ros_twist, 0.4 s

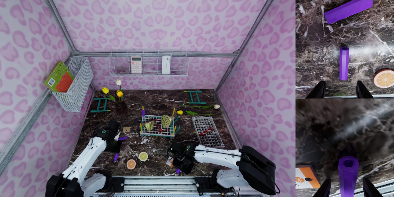R 83 -123 15, -14 10 -99, -58 -82 0, 46. L 176 271 86, 8 4 -100, -14 -99 -5, 44. Camera -81 59 886, 63 1 -77, 0 -100 -1

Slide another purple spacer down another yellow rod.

right_twist: {linear: {x: 0.000, y: 0.000, z: 0.000}, angular: {x: 0.00, y: 0.00, z: 0.00}}
right_gripper: {position: 0.045}
left_twist: {linear: {x: -0.017, y: 0.011, z: -0.035}, angular: {x: -0.01, y: 0.05, z: 0.02}}
left_gripper: {position: 0.045}
